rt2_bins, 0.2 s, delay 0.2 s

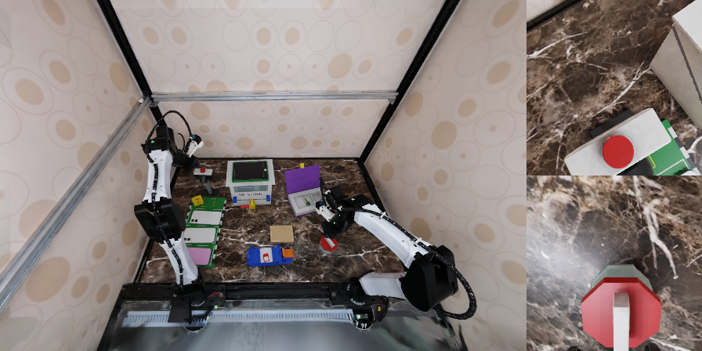R 206 -220 116, 6 6 -100, 45 -89 -3, 36. L 467 349 254, 48 -31 -82, -54 -84 0, 0. Camera -130 60 887, 64 -1 -76, -1 -100 0

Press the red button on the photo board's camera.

0 128 128 128 129 128 128 158 128 128 128 128 128 128 255
